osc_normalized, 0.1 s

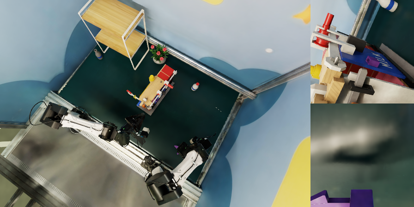R 181 -382 60, -19 11 -98, -25 -97 -7, 16. L 233 -67 181, 95 -23 -21, -29 -40 -87, 17. Camera 183 -180 1007, 18 11 -98, 53 -84 1

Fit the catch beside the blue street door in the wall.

[0.046, 0.053, 0.023, 0.054, -0.082, 0.073, 1.00, 0.000, 0.000, 0.000, 0.000, 0.000, 0.000, 0.63]
